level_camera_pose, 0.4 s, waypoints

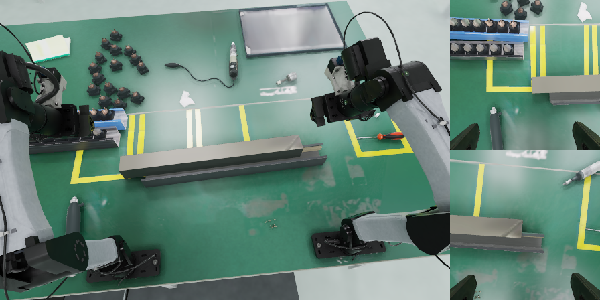R 263 566 432, -10 90 43, 98 1 21, 92. L -370 524 366, -6 88 46, 99 1 11, 92. Camera 837, -1 87 50, 100 2 0
R566641358490590543598501521092 L408631341494588546599501511092

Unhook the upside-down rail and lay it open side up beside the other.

R546649359483590540592501538092
